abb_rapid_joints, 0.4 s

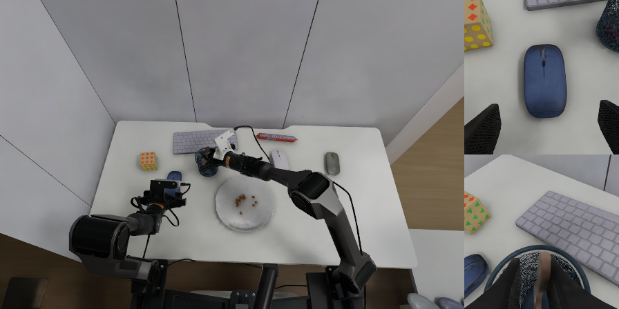R joints 42 133 -90 -42 -14 48, 428 151 115, 50 72 -49, 72 -65 -22, 19. L joints -8 84 -8 -10 -31 5, 276 284 89, 73 -2 -69, -4 -100 0, 79. Camera -109 46 1029, 50 1 -86, 2 -100 0
T_ROB_R: MoveAbsJ [41.9,133.5,-90.1,-42.5,-13.9,48.2], vmax, fine, tool0;
T_ROB_R: g_MoveTo 19.1;
T_ROB_L: MoveAbsJ [-7.7,84.2,-7.9,-10.3,-31.4,4.8], vmax, fine, tool0;
T_ROB_L: g_MoveTo 79.3;

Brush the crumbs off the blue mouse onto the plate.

T_ROB_R: MoveAbsJ [41.5,131.6,-87.6,-41.6,-14.8,47.7], vmax, fine, tool0;
T_ROB_R: g_MoveTo 19.7;
T_ROB_L: g_MoveTo 80.3;
